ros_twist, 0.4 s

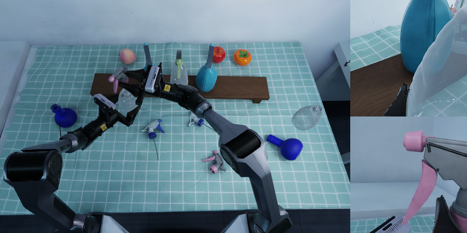R 434 154 277, 22 96 19, 97 -23 3, 33. L 432 166 127, 76 -62 -20, -63 -78 1, 85. Camera 22 -18 857, 43 1 -90, -1 -100 -2

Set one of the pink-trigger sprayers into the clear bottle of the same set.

right_twist: {linear: {x: 0.002, y: -0.001, z: -0.067}, angular: {x: 0.00, y: 0.00, z: 0.00}}
right_gripper: {position: 0.000}
left_twist: {linear: {x: 0.000, y: 0.000, z: 0.000}, angular: {x: 0.00, y: 0.00, z: 0.00}}
left_gripper: {position: 0.045}
